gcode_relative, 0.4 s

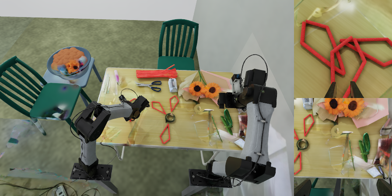R 273 -353 317, 46 1 -89, 1 -100 0, 92. L 360 155 45, 52 33 -79, 62 -78 8, 21. Camera -185 1 985, 57 3 -82, 5 -100 -1

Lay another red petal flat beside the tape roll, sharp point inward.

T2 G91 G1 X0.0 Y0.0 Z0.0 A0.2 B0.0 C0.1 S22.2
